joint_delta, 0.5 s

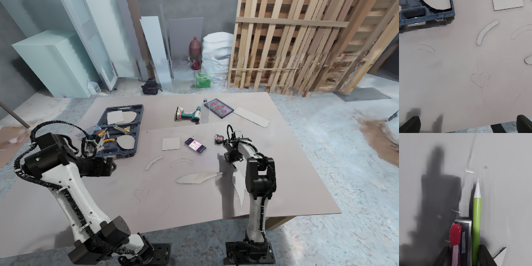R joints 1 126 97 -49 -8 -21, 466 -202 31, 19 14 -97, 39 -92 -6, 29. L joints 42 88 115 -95 19 39, 253 384 334, 48 -1 -88, -2 -100 0, 94. Camera -60 -2 872, 68 -1 -74, -1 -100 0

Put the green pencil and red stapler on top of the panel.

R559474473594518572495
